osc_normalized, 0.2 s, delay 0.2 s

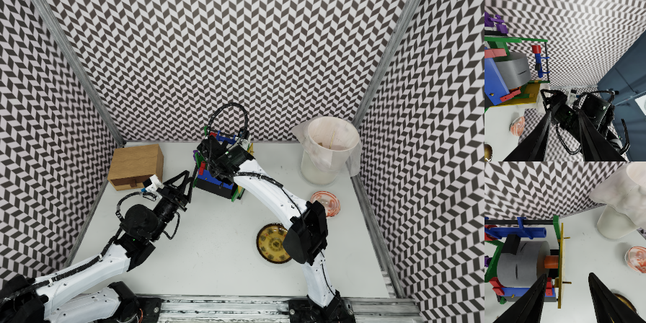R 417 -59 249, 71 -29 -65, -36 -93 2, 59. L 312 110 298, 87 -46 17, -13 12 98, 40. Camera -103 -68 887, 63 2 -78, 1 -100 -1

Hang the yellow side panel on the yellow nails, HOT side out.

[-0.033, -0.007, 0.020, -0.003, 0.002, -0.001, -0.27, -0.001, 0.004, -0.002, 0.002, 0.005, 0.002, 0.15]
